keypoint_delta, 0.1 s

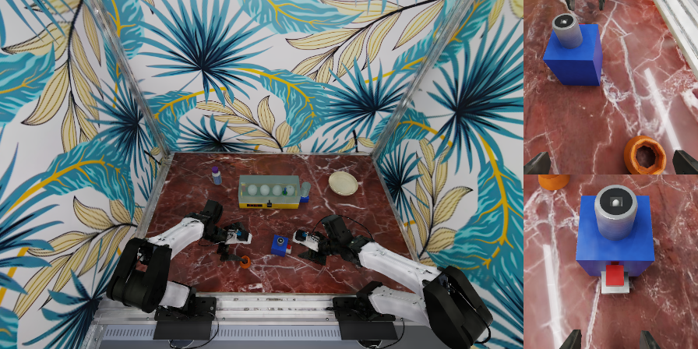R 164 833 292, -64 75 17, 27 1 96, 43. L -56 812 296, 77 63 -11, -19 5 -98, 90. Camera 889, 1 78 62, 100 -1 0

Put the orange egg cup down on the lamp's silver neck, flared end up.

R500500500499500496501500504 L488500484484514494484522503
